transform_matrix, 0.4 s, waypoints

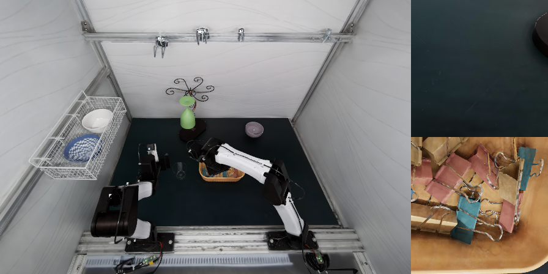R 290 -10 138, 31 -32 -90, 19 -90 39, 26. L 382 319 102, 91 5 -42, 8 -99 7, 88. Camera -133 78 880, 64 -1 -77, -1 -100 1
right matrix: 0.930 0.191 0.314 0.290 0.293 -0.902 -0.316 -0.010 0.223 0.386 -0.895 0.138; gripper: 0.026
left matrix: 0.416 0.083 0.906 0.382 0.099 -0.994 0.046 0.319 0.904 0.070 -0.422 0.102; gripper: 0.088

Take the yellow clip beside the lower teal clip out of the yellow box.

right matrix: 0.936 0.076 0.345 0.294 0.210 -0.904 -0.372 -0.022 0.284 0.420 -0.862 0.143; gripper: 0.025
left matrix: 0.416 0.083 0.906 0.382 0.098 -0.994 0.046 0.319 0.904 0.070 -0.421 0.102
